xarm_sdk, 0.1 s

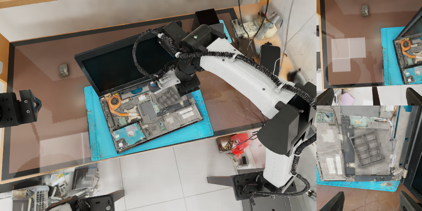R 357 -63 133, 7 9 -99, 96 28 9, 70. L 274 353 307, 45 0 -89, 0 -100 0, 94. Camera 76 46 750, 33 -5 -94, -14 -99 0
right.set_servo_cartesian([356.6, -63.3, 132.6, 174.9, -3.7, 106.6])
right.set_gripper_position(635)
left.set_servo_cartesian([273.7, 353.2, 307.1, -180.0, -26.6, 0.2])
left.set_gripper_position(850)

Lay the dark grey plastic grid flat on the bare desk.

right.set_servo_cartesian([349.0, -53.9, 122.5, 179.2, -1.1, 114.0])
right.set_gripper_position(633)
